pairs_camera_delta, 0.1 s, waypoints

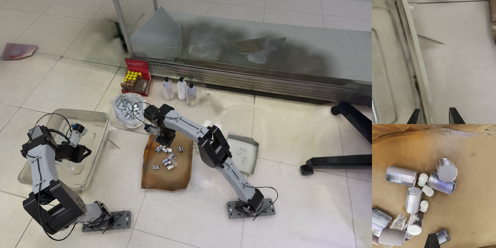R -86 90 1030, 2 52 85, 38 -79 48, 0. L -432 119 907, 31 10 95, 92 21 -32, 29. Camera 989, -2 -52 -85

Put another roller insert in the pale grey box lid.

R: position x=-8 y=+13 z=+15 rotation rx=+0.0 ry=-0.2 rz=-0.2 | L: position x=+0 y=+1 z=+0 rotation rx=-0.3 ry=+0.1 rz=+0.3 grip=-1
